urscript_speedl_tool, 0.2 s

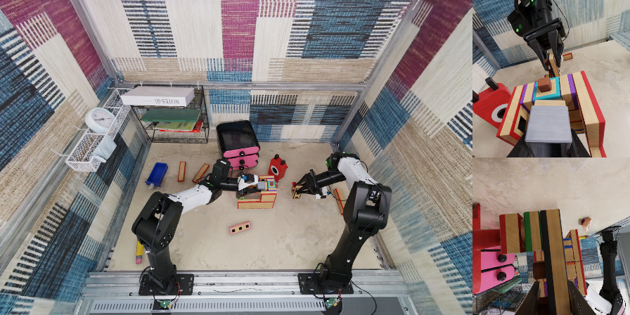R 280 775 449, -81 58 -4, -4 -12 -99, 27. L 97 742 439, 96 26 8, 0 28 -96, 31. Camera 911, 1 78 63, 100 -1 0

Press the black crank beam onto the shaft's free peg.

speedl(in_tool([0.005, 0.004, -0.006, 0.00, 0.05, 0.04]), a=5) # right
rq_move(255) # right
speedl(in_tool([-0.046, -0.012, 0.015, -0.08, 0.02, -0.31]), a=5) # left
rq_move(255) # left
